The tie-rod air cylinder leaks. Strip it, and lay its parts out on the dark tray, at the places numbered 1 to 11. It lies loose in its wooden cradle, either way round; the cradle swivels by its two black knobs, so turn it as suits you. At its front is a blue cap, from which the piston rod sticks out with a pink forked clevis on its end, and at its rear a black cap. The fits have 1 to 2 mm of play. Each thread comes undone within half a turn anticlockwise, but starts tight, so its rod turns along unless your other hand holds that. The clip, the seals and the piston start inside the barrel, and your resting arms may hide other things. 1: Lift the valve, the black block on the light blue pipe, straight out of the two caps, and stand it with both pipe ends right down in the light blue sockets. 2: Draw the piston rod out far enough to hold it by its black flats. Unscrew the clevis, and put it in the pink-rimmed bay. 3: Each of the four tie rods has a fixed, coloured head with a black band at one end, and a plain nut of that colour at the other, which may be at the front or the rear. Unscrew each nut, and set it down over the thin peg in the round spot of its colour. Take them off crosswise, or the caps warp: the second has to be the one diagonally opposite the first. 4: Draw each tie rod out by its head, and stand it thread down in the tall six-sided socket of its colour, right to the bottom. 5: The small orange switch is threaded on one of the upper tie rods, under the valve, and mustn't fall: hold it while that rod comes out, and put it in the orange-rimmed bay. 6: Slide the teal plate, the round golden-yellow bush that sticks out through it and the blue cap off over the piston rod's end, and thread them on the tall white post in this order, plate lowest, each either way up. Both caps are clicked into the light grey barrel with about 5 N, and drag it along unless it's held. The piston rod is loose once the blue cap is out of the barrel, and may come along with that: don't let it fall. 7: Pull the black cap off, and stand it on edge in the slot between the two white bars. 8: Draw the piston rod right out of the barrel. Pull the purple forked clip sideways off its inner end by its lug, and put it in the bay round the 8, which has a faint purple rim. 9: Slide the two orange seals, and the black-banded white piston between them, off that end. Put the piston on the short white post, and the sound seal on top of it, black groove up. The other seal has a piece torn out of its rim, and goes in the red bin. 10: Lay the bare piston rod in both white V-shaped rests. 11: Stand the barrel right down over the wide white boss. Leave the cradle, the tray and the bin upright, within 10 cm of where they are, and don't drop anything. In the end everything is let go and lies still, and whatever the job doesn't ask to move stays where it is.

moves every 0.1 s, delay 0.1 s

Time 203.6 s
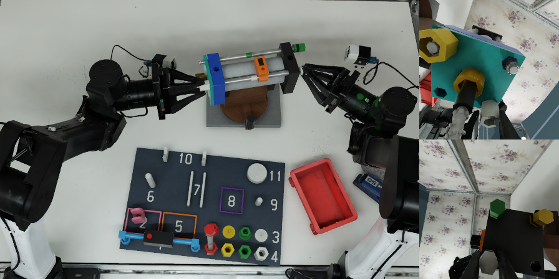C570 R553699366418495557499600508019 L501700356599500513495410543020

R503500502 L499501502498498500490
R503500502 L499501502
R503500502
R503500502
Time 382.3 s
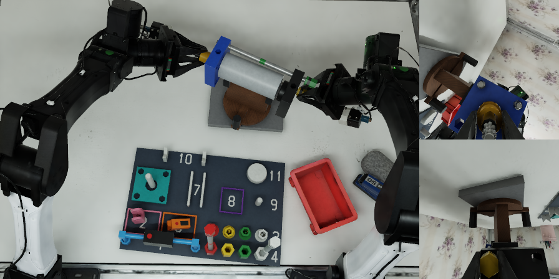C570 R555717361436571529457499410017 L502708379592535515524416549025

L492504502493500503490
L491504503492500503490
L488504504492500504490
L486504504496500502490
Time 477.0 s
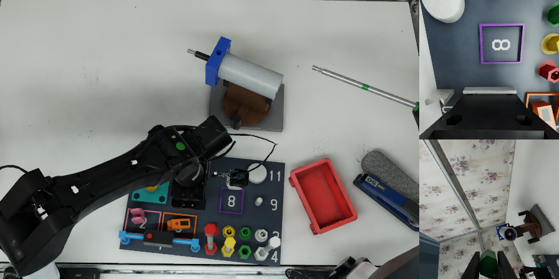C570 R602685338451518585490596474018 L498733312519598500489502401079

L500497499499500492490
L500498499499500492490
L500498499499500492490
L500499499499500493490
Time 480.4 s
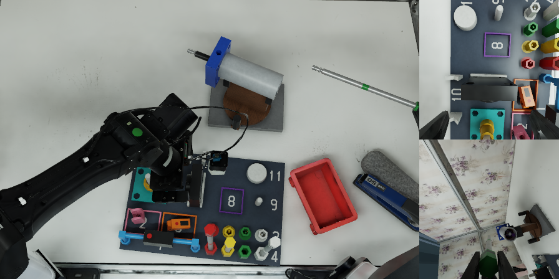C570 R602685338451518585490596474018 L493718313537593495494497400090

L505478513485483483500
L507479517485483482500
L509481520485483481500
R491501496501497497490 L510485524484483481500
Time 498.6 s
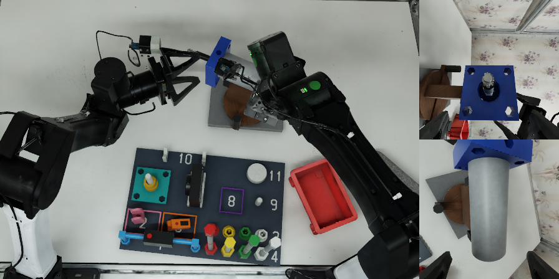C570 R533697356498583556537449578084 L499707371593504538502400504090

R499517505 L510503502502500498500
R499519506 L506504502
R499519507 L502505502
R499519508 L500503502
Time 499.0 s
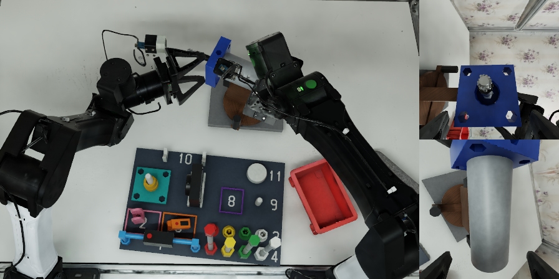C570 R532701357498583556537449578084 L501707371593502537501400502090

R499519507 L500502501
R499514505 L500502501
R498513504 L500503501
R498512504 L500503501
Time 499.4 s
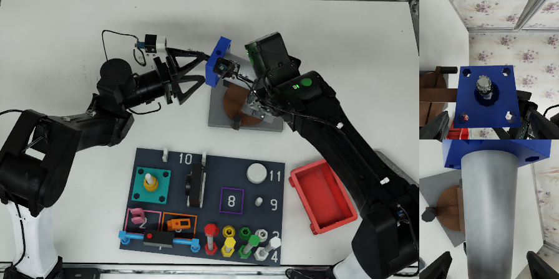C570 R533704360498583556538449577084 L501707371593501537501400502090

R499514503 L500503501
R499515504
R499515504
R498513505
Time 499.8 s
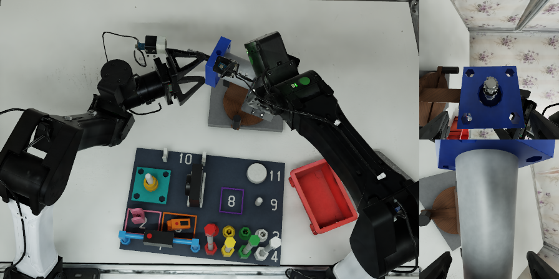C570 R533706362499583556538448577084 L501708371593501537500400503090

R498510503
R498507501
R498505500
R498504500
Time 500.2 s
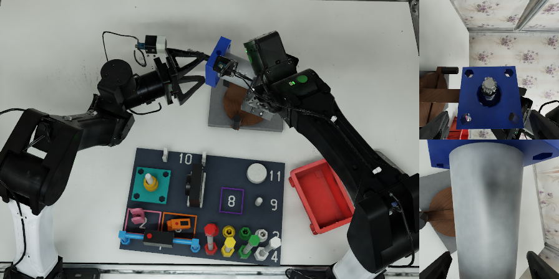C570 R533708363499583556537449577084 L501707371593501537500400503090

R499505499
R499505498
R500505498498499500460
R500502498498499500460
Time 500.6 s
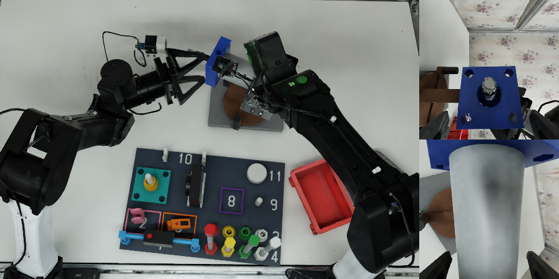C570 R532709363498583556537449577075 L501707371593501537500400503090

R500501499499500500460
R500501499499500500460
R500501499499500500460
R500501499499500500460
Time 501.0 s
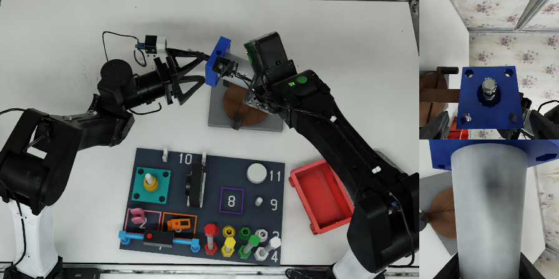C570 R532709363498583556537449578057 L501707371593501537500400503090

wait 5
L501500501499500499500
L502501502
L503501502
L503501502
L504499501
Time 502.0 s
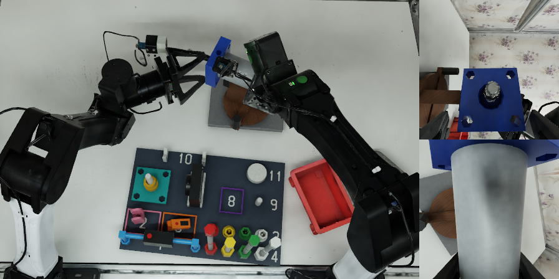C570 R532709363498583555537449578057 L502708372593501538500400503090

L504499501
L505499501
L505501501
L505502501
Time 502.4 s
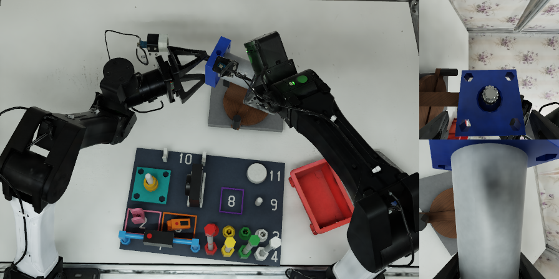C570 R532709363498583555537449578057 L503708372593501538500400503090

L505502500
L505501501
L505501501
L506501502
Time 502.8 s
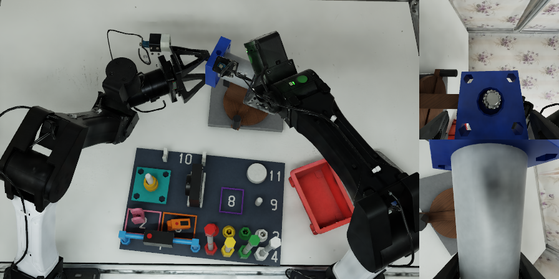C570 R532709363498583555537449578057 L504708373593500537499400502090

L506503501
L506503501
L506503501
L506503502
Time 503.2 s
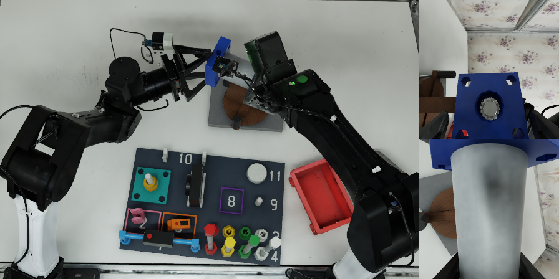C570 R532709363498583555537449578057 L505707373593500537499400502090

L506504502
L506504502
L506504502
L506504502
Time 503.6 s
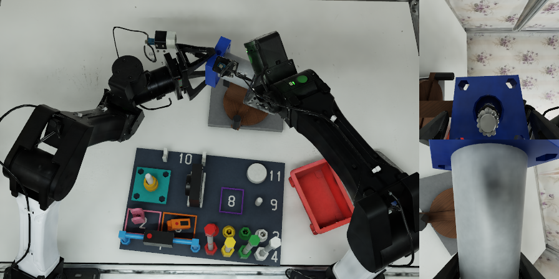C570 R532709363498583555537449578057 L507707374593499537499400501090

L506503502
L506503501
L505502501
L505502501
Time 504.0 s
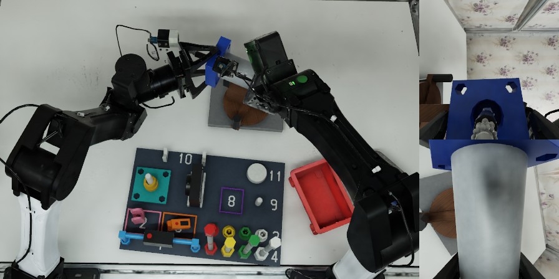C570 R532709363498583555537449578057 L508707375593499537499400501090

L504503501
L503504500
L502504500
L502504500
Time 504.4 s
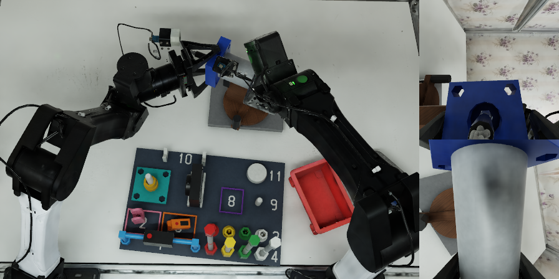C570 R532709363498583555537449578057 L509706375593500538499400501090

L502504500
L502504499
L501504499498500500460
L501503499499500500460
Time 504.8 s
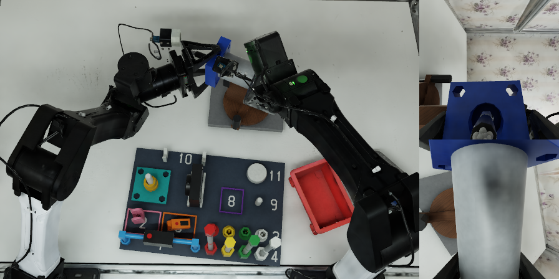C570 R532709363498583555537449578057 L510707375593501538499400503084

L500499499501500500460
L500499499501500500460
L500499499501500500460
hold
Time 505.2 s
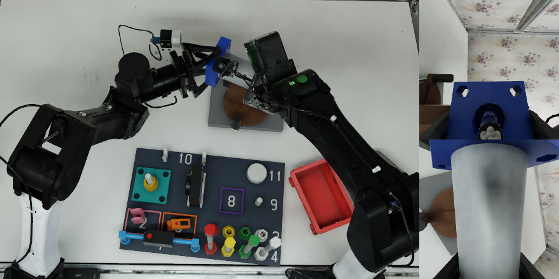C570 R532709363498583555537449578057 L510707375593501538500400504079

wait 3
L497499501
L493499502
L490499503
L488499505
L487499505
L484498506
L480498508
L476498510
L473498511
L473498511
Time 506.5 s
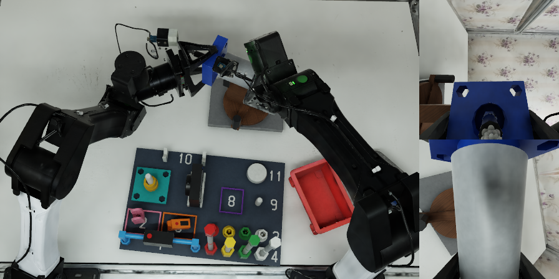C570 R532709363498583555537449578057 L506708377593501538500400504079

L479497508
L484496504
L485495504502502500490
L485494505
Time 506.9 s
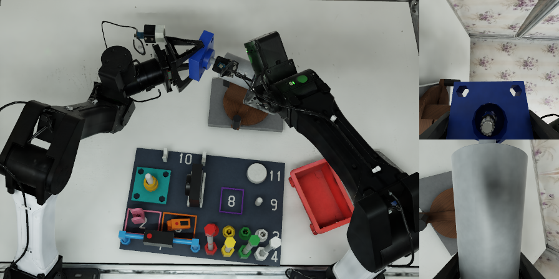C570 R532709363498583555537449578057 L500709380592502539500400505079

L486493505
L487492505503502499490
L488492505503502499490
L488492505503502499490
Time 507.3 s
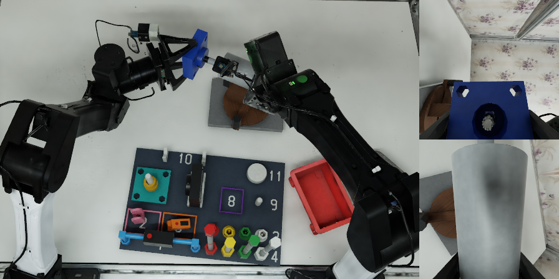C570 R532709363498583555537449578057 L497709381592502539500400506079

L489490506503501499490
L492489505504501499490
L495489504504501499490
L497488503504502499490
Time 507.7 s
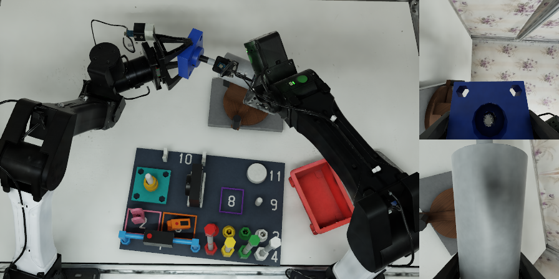C570 R532709363498583555537449578057 L495710382592503539500400507079

L497488503504502499490
L497489503504501499490
L496489503504501499490
L497491503503501500490
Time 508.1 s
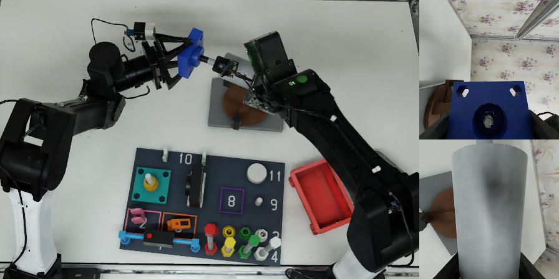C570 R532709363498583555537449578057 L495709382592502538500400506079

L497492502
L499494501
L500498500
hold
